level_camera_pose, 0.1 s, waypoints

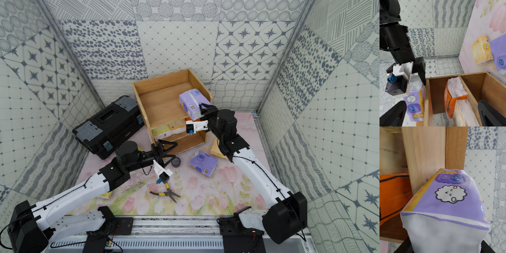R 55 524 515, -45 15 88, -7 -99 13, 57. L -69 596 346, 90 16 41, -15 99 -5, 90. Camera 881, 0 78 63, 100 0 0
R514631379455515588493401513057 L483649336590516541485599495090

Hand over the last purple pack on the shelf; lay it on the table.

R513631380457516589494401514017 L485647338590515541487599494091
